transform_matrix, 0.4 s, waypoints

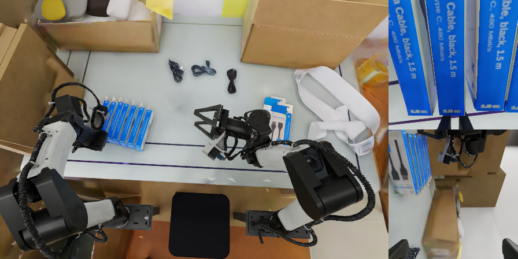R 304 20 170, 21 98 -1, 2 1 100, 93. L 243 368 60, 10 3 -99, -22 -97 -5, 9. Camera 45 20 817, 33 1 -94, 5 -100 0
right matrix: -0.977 0.017 0.213 0.304 0.213 0.010 0.977 0.020 0.015 1.000 -0.013 0.170; gripper: 0.093
left matrix: 0.970 -0.222 0.095 0.243 -0.226 -0.974 0.034 0.368 0.085 -0.055 -0.995 0.060; gripper: 0.009

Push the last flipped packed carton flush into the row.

right matrix: -0.977 0.019 0.213 0.304 0.213 0.010 0.977 0.020 0.016 1.000 -0.014 0.170; gripper: 0.094
left matrix: 0.974 -0.200 0.105 0.247 -0.205 -0.978 0.044 0.369 0.094 -0.064 -0.994 0.059
